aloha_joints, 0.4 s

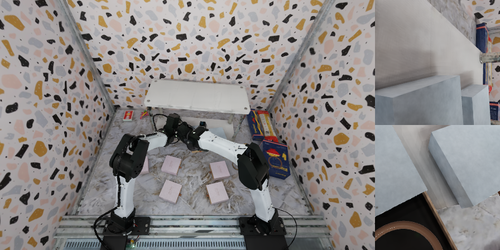R joints 47 122 101 -61 40 60, 378 -53 122, 55 -35 -76, -34 -92 19, 7. L joints -25 118 75 10 22 -57, 479 11 112, 55 -67 -50, 5 -58 82, 5. Camera -117 52 870, 64 -2 -77, -1 -100 2
[-0.438, 2.068, 1.310, 0.173, 0.380, -0.987, 0.05, 0.821, 2.133, 1.771, -1.068, 0.694, 1.050, 0.07]

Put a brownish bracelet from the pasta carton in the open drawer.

[-0.434, 2.082, 1.291, 0.114, 0.360, -0.982, 0.05, 0.813, 2.159, 1.771, -1.055, 0.713, 1.049, 0.00]
